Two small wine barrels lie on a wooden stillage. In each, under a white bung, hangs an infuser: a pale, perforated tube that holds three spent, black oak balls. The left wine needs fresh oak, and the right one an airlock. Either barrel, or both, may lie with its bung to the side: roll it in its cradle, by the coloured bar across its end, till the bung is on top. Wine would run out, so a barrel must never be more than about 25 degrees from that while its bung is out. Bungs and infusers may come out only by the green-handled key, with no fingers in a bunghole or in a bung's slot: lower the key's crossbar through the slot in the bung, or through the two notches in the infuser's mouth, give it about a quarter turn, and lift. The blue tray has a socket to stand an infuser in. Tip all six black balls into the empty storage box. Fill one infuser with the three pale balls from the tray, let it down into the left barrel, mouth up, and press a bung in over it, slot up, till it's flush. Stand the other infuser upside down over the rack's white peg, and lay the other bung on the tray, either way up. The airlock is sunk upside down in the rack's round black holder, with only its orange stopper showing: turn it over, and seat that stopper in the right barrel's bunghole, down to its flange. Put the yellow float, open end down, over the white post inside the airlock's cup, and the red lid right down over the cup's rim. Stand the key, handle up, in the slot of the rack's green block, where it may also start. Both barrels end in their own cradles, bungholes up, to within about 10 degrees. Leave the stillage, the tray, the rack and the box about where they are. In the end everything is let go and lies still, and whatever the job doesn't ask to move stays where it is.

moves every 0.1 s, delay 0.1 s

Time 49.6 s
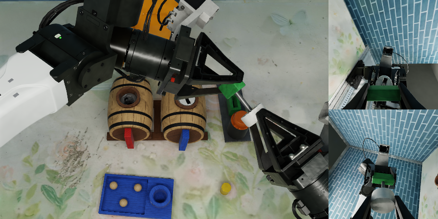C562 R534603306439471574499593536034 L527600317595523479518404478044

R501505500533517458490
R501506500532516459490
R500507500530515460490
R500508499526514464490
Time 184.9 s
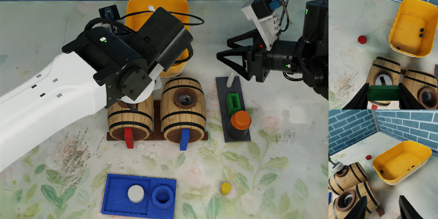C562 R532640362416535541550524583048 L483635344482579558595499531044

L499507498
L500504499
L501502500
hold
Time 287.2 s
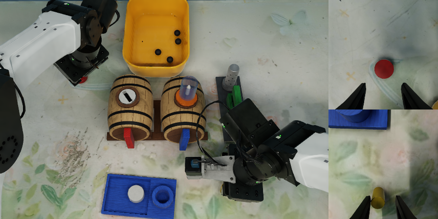C562 R533676302474596503506498600037 L451670370470591528568500574054

R501505494
R500503496
R499501498
hold
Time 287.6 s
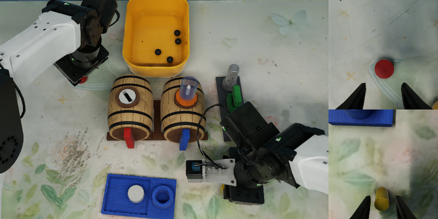C562 R534677300474596501505500600037 L451670370470591528568500574054

R500501499500500500476
R500500500500500500476
R501500500500500500487
R501500500500500500495
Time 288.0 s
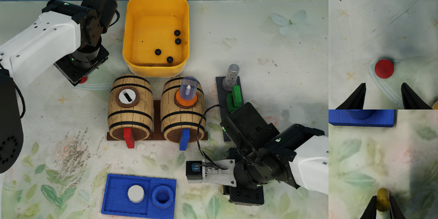C562 R534678300473596501505500600019 L451670370470591528568500574054

R501500500500500500495
R501500500500500500494
R500500500500500500504
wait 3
R500496501
R500492501
R500487502500502500500
R499481504
R497473510501508500500
R494466517502513501500
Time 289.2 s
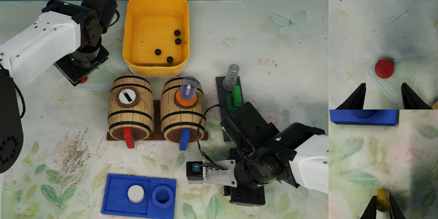C562 R534676300474597500505502600019 L451670370470591528568500574054

R490458528503520500500
R489453534502525499500
R487443542501529498500
R487438544499531497500
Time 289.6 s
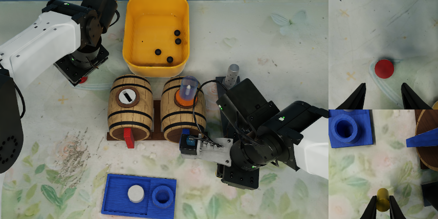C562 R529664308472596507520499598019 L451670370470591528568500574054

R490436544497534495500
R493436542496536495500
R496440540494539494500
R497445539493541494500
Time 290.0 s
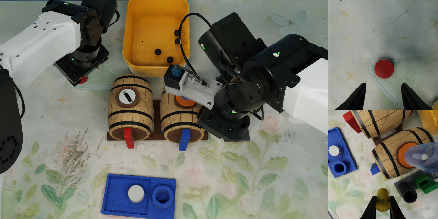C562 R520639327473595517551499586019 L451670370470591528568500574054

R496462537494538495500
R496477534496535496500
R501496522497526496500
R503505515498518496500
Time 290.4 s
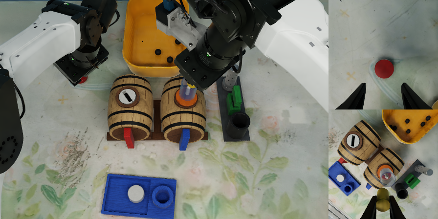C562 R515629339478595521573502568019 L451670370470591528568500574054

R505504507499511496500
R504499506501507497500
R504495506503505498500
R504495505503504498500
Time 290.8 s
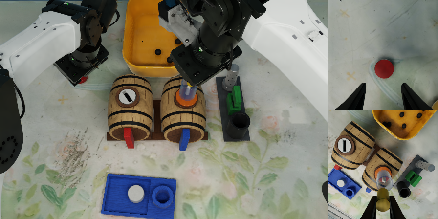C562 R515632340482597519580503561019 L451670370470591528568500574054

R503495505503503498500
R503495505503503498500
R502495505503502499500
R501497503
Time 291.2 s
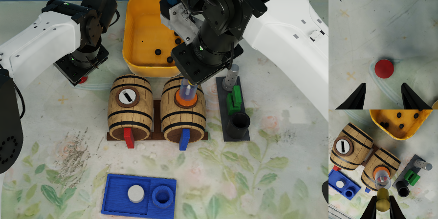C562 R516630341483596521581501559019 L451670370470591528568500574054

hold
hold
hold
hold
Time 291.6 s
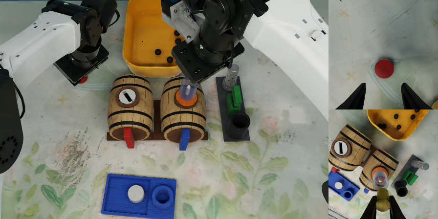C562 R516630342484596522581500558019 L451670370470591528568500574054

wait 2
R497502499498499502500
R495504497496498505500
R495507500495499506500
R496509503495500506500
R497511504496500504500
R498511505497500503500
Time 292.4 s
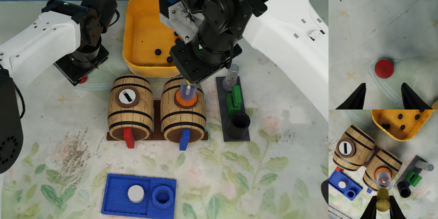C562 R515631341481596519581504559019 L451670370470591528568500574054

R499510504498500503500
R499510502498500502500
R500510501
R500507501
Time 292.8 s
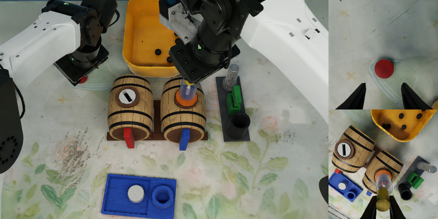C562 R514633342480596518581505559019 L451670370470591528568500574054

R500506501
R500505502
R499506502499500503500
R499508503
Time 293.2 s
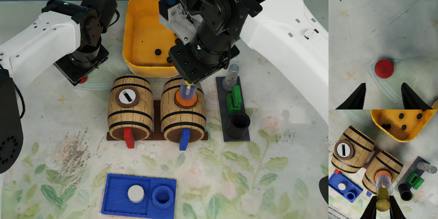C562 R514633342480596518581506559019 L451670370470591528568500574054

R499509502
R498507502
R499507501
R499508500
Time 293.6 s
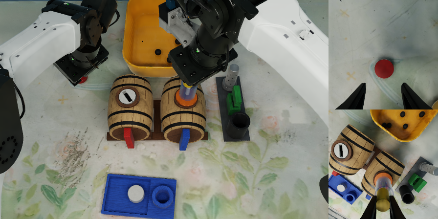C562 R514636343480596517581507558019 L451670370470591528568500574054

R500505499500500501500
R500501499
R501499498
R501499498
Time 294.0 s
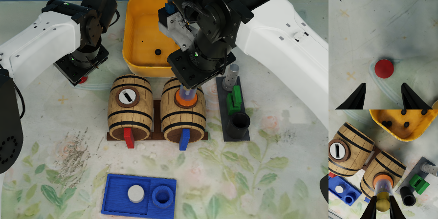C562 R514639343480596517581507558019 L451670370470591528568500574054

R501498498
R502497498
R502497498
R502497498
R501498497
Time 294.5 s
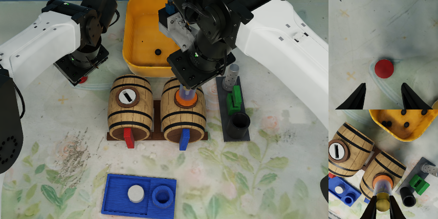C562 R514639343480596517581507558019 L451670370470591528568500574054

R501498497
R501498498
R500498498
R500498498
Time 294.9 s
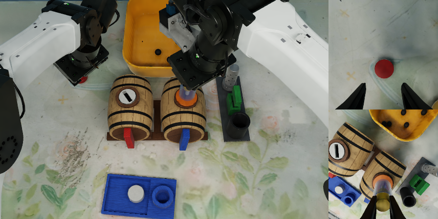C562 R514639343479596518581507558019 L451670370470591528568500574054

R500498498
R500498498
R500498498
R500498499
R501498499
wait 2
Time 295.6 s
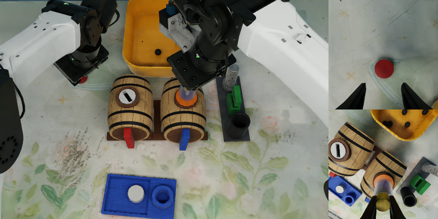C562 R514639342479596517581508558019 L451670370470591528568500574054

hold
hold
hold
R500499501500500500522 L500503501499501500500
R500499501500500500522 L500505502499502499500
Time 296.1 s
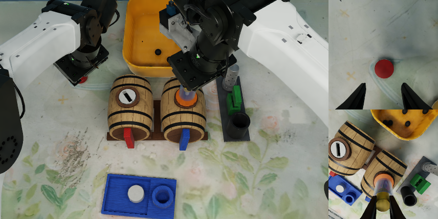C562 R514639342479596517581508558022 L451670370470591528568500574054

R500500500500500500514 L497512504498502498500
R499501502 L494518507498501498500
R498496503 L493522509
R497492504501500501500 L493526509
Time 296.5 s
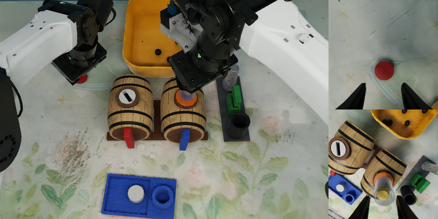C562 R514638342479596516581508558040 L450670372473592528567498574054

R497481504 L496528507497501500500
R498475503 L498530505496501500500
R499477497497497499500 L499531503496501500500
R501485490493495497500 L499529503497501500500
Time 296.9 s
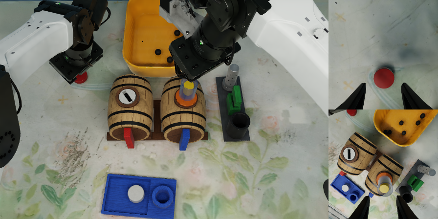C562 R513628343475594522581508559040 L448673373473592528567498574054

R505502485488486499500 L499527503
R507512484485478502500 L499527501497501501500
R516520493486469511500 L499526500496501501500
R521520504489463521500 L500524499496501501500
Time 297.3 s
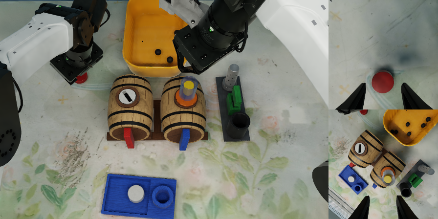C562 R516622340468594510570516569040 L448675374474592528567497574054

R536525520496464531500 L500522499496501501500
R547527531503467539500 L500521499497501501500
R553532535508477540500 L500520499497501501500
R553529537514485539500 L500520499497501501500
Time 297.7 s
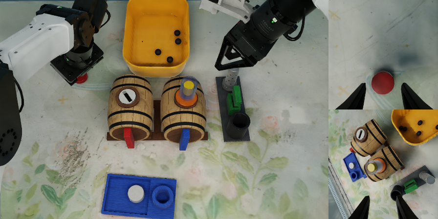C562 R536630349441581496545537581040 L448676374474592528567497574054

R540530526512491530500 L499518499497501501500
R530529518509496523500 L499512499
R512522509505496515500 L500504500
R503516505502497510500
